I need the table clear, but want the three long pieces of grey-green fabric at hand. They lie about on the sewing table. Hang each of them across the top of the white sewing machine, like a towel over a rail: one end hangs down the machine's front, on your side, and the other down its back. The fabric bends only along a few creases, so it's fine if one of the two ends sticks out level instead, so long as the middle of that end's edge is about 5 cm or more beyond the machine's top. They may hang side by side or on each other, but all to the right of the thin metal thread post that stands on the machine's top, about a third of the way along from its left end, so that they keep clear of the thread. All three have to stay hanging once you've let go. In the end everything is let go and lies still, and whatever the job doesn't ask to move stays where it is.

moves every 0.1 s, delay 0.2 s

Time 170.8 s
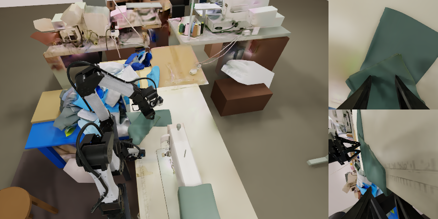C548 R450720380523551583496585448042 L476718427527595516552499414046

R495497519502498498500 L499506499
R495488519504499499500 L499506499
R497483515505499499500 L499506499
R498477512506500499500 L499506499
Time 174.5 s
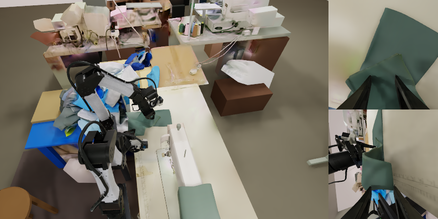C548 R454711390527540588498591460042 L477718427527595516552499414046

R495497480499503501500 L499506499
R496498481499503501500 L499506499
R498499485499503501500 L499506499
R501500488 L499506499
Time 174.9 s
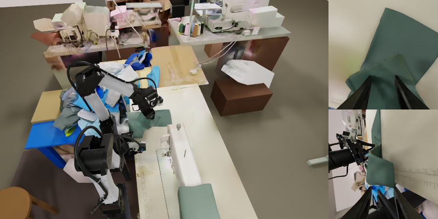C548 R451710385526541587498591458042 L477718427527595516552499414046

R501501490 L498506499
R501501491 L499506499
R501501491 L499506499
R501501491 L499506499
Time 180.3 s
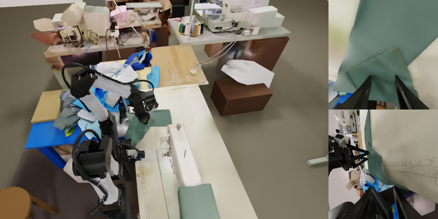C548 R450716376525548584499587451042 L465716414510599509560501420046

R498495503498502504500 L503497487498483498500
R497492509500501504500 L505503495499488498500
R496490512501501505500 L504509498500493498500
R495488511503500504500 L504512499500496499500
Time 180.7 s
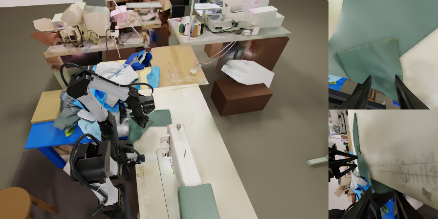C548 R451721371527560576498579439042 L462716407505600507574501432046

R497484511506501504500 L505512500
R498482511508501503500 L505507501
R498482511508501503500 L504505500
R498482511508501503500 L504505500
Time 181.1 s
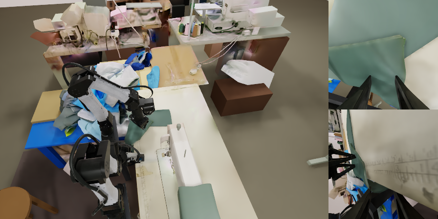C548 R450723371526563573497576435042 L462718407505600507576501434046

R498482511508501503500 L504505500
R499484510507501502500 L504505500
R499490506505501502500 L504504500
R500496502 L503504500
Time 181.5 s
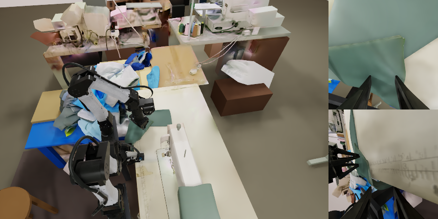C548 R450720373525560576496579439042 L462719407506600507576501435046

L504504500
L503504500
L504504500
L504504500
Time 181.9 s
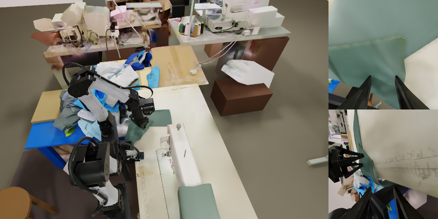C548 R450718374524558577494581441042 L462719407506600507576501435046

L504504500
L504504500
R498497495 L503504500
R496493491499500500500 L503504500
R493489486 L505506501
R491488482498500499500 L507508501
R492490483 L512508503
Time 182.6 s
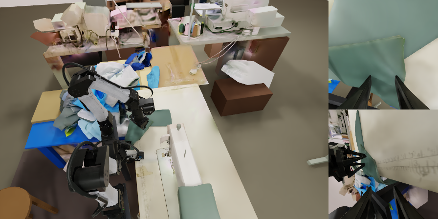C548 R449715373524558578493581441043 L462719407505600507576501435046

R495494485 L518507504
R498501488497502499500 L523506506
R500505491497502499500 L526506506
R501506493497501498500 L526507506
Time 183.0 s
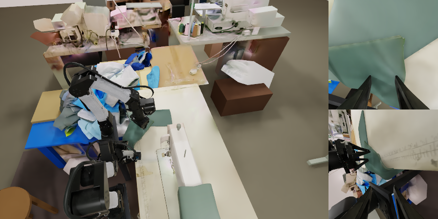C548 R446711370523558578493581442043 L464719407505600508576501435046

R500505495 L526507507
R500505495 L527507507
R500505495 L528507508
R500504496 L527507508
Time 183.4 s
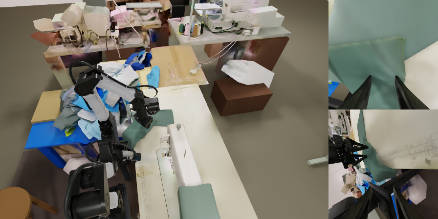C548 R447711369524559577492581441043 L469719408505600508575501434046

R501504496 L526507508
R501503497 L525507508
R501504497 L524507508
R500503498 L519507506
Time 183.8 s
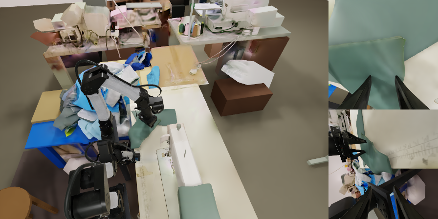C548 R446711368525559577493580440043 L474719410505600508576501435046

R500503498 L514507505
R500502499 L510508504
R500502499 L509508504
L509508504
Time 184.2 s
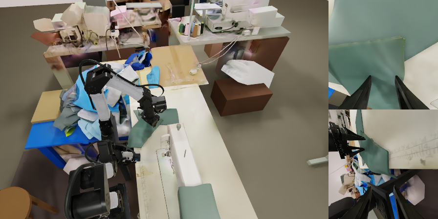C548 R447712368525560576494580440043 L477719410505600508576501434046

L509508504
L509508504
L509508504
L509508504
L509508504
L509508504
L509508504
L509508504
L509508504
L513508507
L517508510
L520507514
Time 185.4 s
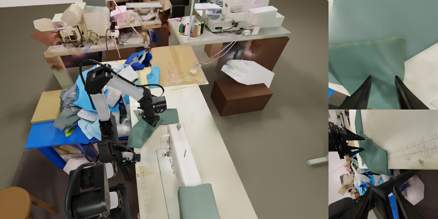C548 R447712368525560576494579440043 L478719411505600508575501434046

L520508515
L519508516
L519508516
L514508512
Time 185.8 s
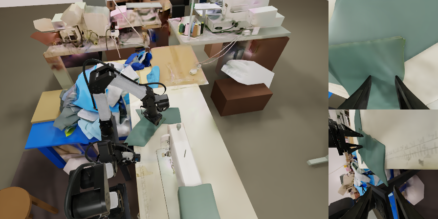C548 R447712368525560576494579440043 L482719414506599508576501435046

L510508508
L507508506
L507508506
L507508506
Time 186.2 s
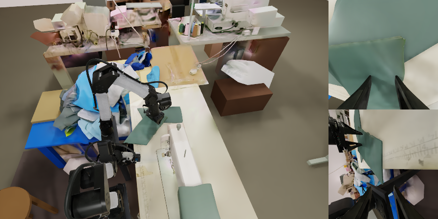C548 R447712368525560576494579440043 L484719415506600508576501435046

L507508506
L507508506
L506508506
L507507506
L507507506
L507508506
L507507506
L507507506
R501503503501500500500 L507508506
R502506506502500500500 L507508506
R503512508502500499500 L506507501
R504516509502500498500 L506507497
R506518510501500497500 L506507493
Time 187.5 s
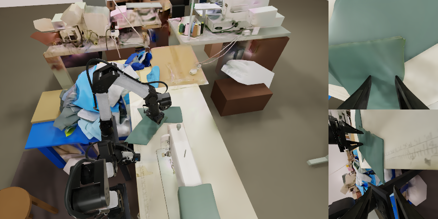C548 R446713370524557579493582443043 L484719415506600508576500435046

R508518509501500497500 L505507490
R508513509501500497500 L505507486
R507511508501500497500 L504507482
R506507510502499497500 L503507478496500500500
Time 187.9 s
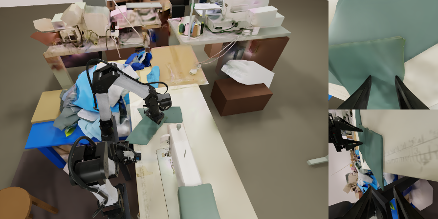C548 R447718374525553581494585447043 L484719415506599511576503435046

R507506511503499497500 L501507476495501500500
R506505512503500496500 L496507478495500501500
R506505513503500496500 L492507479495500501500
R505503514503500497500 L489507482495500502500
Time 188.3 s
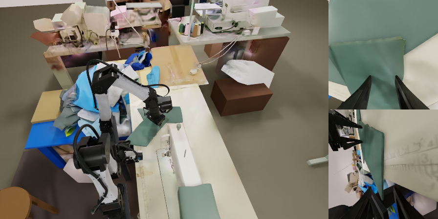C548 R448720377526549583495587450043 L486718411507599512576502435046

R506500514503500497500 L486507485495500502500
R505500512503500498500 L484506487495500502500
R504500511 L483506488495500502500
R503500509 L483506488495500502500
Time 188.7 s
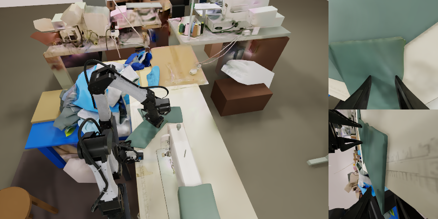C548 R449722379527546584497588452043 L484718408509599512576501435046

R502498508 L484505489496500502500
R502496508 L484505490496500502500
R502496508 L485505490496500502500
R502495508 L489505492496500502500
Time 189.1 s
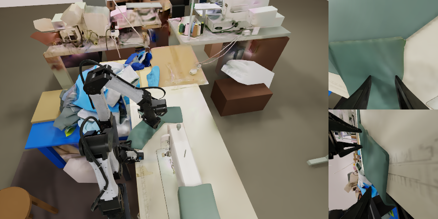C548 R449723379527546584498588452043 L479718407509599511576501435046

R503496507 L493504492496500502500
R504497505 L495504493496501502500
R504498503 L496504494497501502500
R502499501 L496504494497501502500
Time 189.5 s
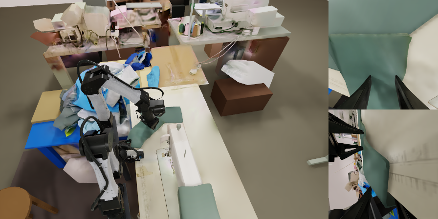C548 R449722381526545585498589454043 L477719406509599511576500435046

L496504494497501502500
L497503494497501502500
L497503495497501502500
L497503495497501502500
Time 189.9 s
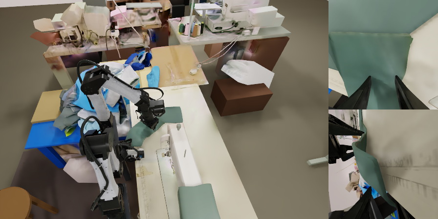C548 R449722381526545585498589454043 L477719406509599510576500435046

L497503496
L498503497
L498503498
L498502499
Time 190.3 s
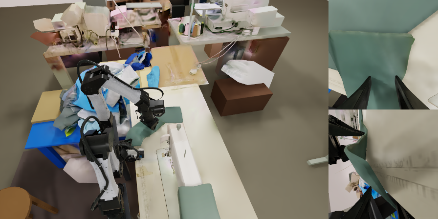C548 R450722381527545585498589454043 L477719405508599508576499435046

L498502499
L498502500
L499502500
L499502500
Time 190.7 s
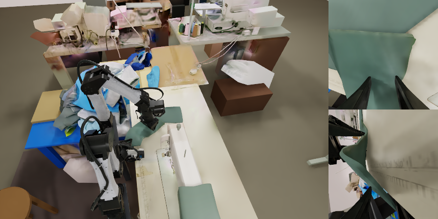C548 R450722381527545585498589454043 L477719405508599507576499435046

L499502500
L499502500
L499501501
L499501501
L499501500
L499501501
R500494500 L499501501
R499487500
R499478502 L499493501
R499471504505500500500 L499485501
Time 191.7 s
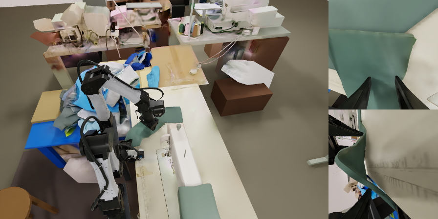C548 R450723380527547584499587451043 L477719404508599507576499435046

R499472503505500500500 L501479502
R499475502504500500500 L507474504503500497500
R499482502503500500460 L516475507504500493500
R499488503503500500460 L524476508504500489500
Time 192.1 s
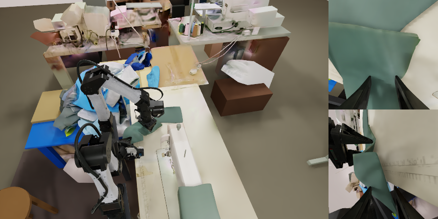C548 R450716381527546585499588453043 L471718403499600504576504435046

R499492503503500500479 L527478509504499488500
R499494502502500500486 L525479509505499489500
R498494502502500500486 L525479510505499489500
R498494502502500501486 L525479510505499488500
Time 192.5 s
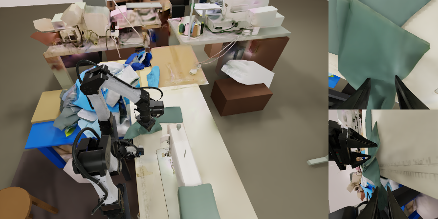C548 R450714381528545585499588453015 L470718402497600503575504434046

R500496502 L520483509504499490500
R501498503499500502490 L511490508504499495500
R502499504497500503490 L506496506503499498500
R503497505498501505490 L503498504
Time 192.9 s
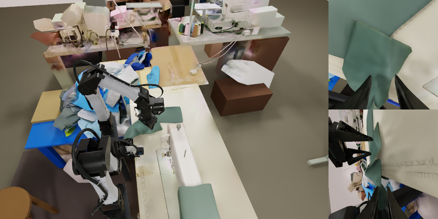C548 R450713381528545585499588453015 L475713403505600505575499434046

R503497506498501506490 L501500502
R503499506497500507490
R504498506497500508490
R503498507497500508490
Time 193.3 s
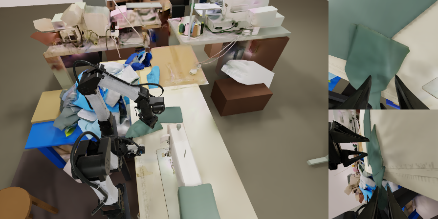C548 R452713382529551581496585448014 L475712404505600507575501434046

R502498507497500508490
R501498506498500507490
R500499504499500505490 L496506499
R500500502500500504490 L492513498
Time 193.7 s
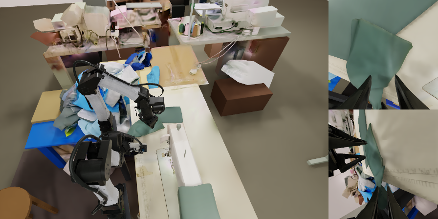C548 R454713383527556579492583444014 L475712404506600507575500434046

R499500501500500503490 L486519498
L479524497500500504500
L481523497500500504500
L484522498500500504500
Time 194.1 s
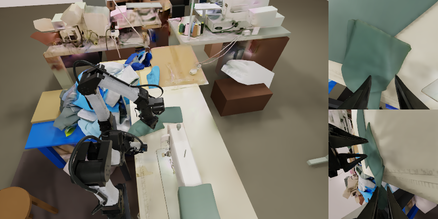C548 R454713384526557578490582444014 L476716404509599507575498434046

L485518499499500504500
L485515498499500505500
L485513498499500506500
L485512498499500506500
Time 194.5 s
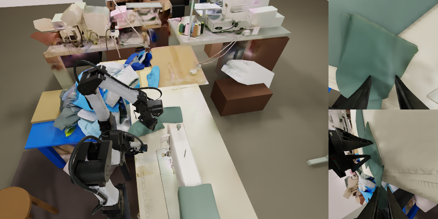C548 R454713384525557578489582444014 L476718404511599508575497434046

L485512498499500506500
L486511498499500506500
L487510498499500505500
L488509498499500505500
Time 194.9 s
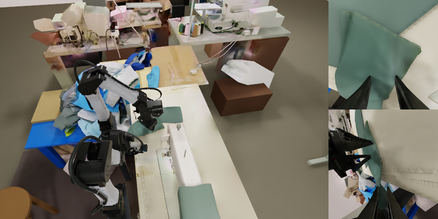C548 R454713384525557578488582444014 L475719404510599508575497434046

L488509498499500505500
L489508498499500505500
L489508498499500504500
L489508498499500504500
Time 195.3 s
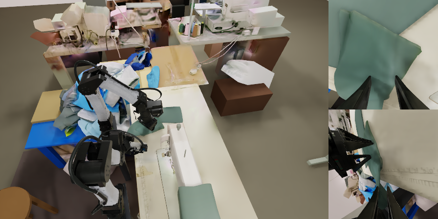C548 R454713384524557578488582444014 L475719404511599508575497434046

L489508498499500504500
L488508498499500505500
L488508498499500505500
L489508498499500505500
L489507498499500504500
L489508498499500504500
L489508498499500504500
R497502496 L489507498499500505500
R494504491500499498490 L488508498499500505500
R491506487 L490507498499500504500
R489509482499499497490 L490507499499500504500
R490510483497499498539 L490507499499500504500
R491512485496498499539 L490507498499500504500
R494513488496498500527 L490507498499500504500
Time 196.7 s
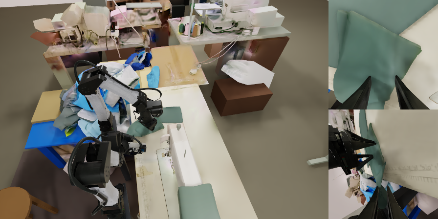C548 R453711383527554580490584446019 L475719404511599508575497434046

R497513488496498500500 L490507498499500504500
R497513488496498500500 L489507498499500504500
R497513489496498500500 L489507498499500504500
R494508485496498500500 L489507498499500504500
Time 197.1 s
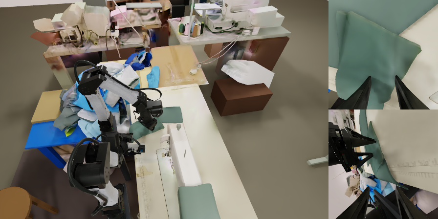C548 R452712381527555579490583445050 L475719404511599508575497434046

R491502482497498500500 L489507498499500504500
R490497477497498500500 L490507498499500504500
R491494475498499499500 L490507498499500504500
R493495477 L490507498499500504500
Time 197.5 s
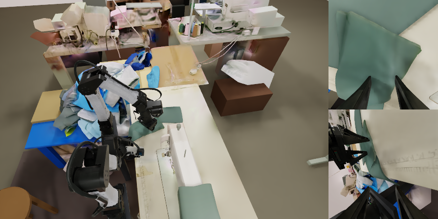C548 R449714377525558578492581442050 L475719404511599508575497434046

R495496480498501499500 L489507499499500505500
R499499487 L489507498499500505500
R502499494 L490507498499500504500
R503502497 L490507498499500504500
